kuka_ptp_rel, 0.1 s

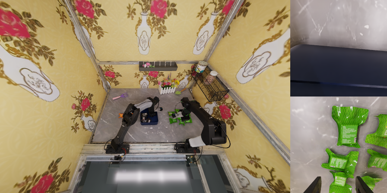R joints 3 85 61 -67 0 -92, 242 -293 97, 0 -1 -100, 100 9 0, 48. L joints -42 133 107 -60 4 41, 335 -13 16, 0 -10 -100, -99 -11 1, 56. Camera -130 55 882, 64 1 -77, 0 -100 -1

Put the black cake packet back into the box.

R: GRIP(49.4)
L: PTP_REL {A1 -0.02, A2 0.19, A3 0.40, A4 -0.22, A5 -0.04, A6 -0.01}
